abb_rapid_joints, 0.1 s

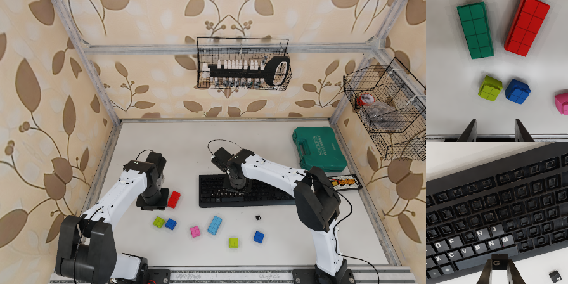R joints 45 119 93 -60 12 59, 313 -38 66, 18 -9 -98, -25 -97 4, 14. L joints -11 81 57 -67 0 -11, 217 262 103, -2 0 -100, 0 -100 0, 36. Camera -123 52 905, 63 1 -78, 0 -100 -1
T_ROB_R: MoveAbsJ [45.1,119.5,93.4,-60.5,11.9,59.3], vmax, fine, tool0;
T_ROB_R: g_MoveTo 14.2;
T_ROB_L: MoveAbsJ [-11.2,80.5,56.7,-66.9,0.0,-11.2], vmax, fine, tool0;
T_ROB_L: g_MoveTo 36.1;

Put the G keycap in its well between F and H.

T_ROB_R: MoveAbsJ [46.6,125.6,99.8,-62.3,14.0,53.2], vmax, fine, tool0;
T_ROB_R: g_MoveTo 0.0;
T_ROB_L: g_MoveTo 35.5;
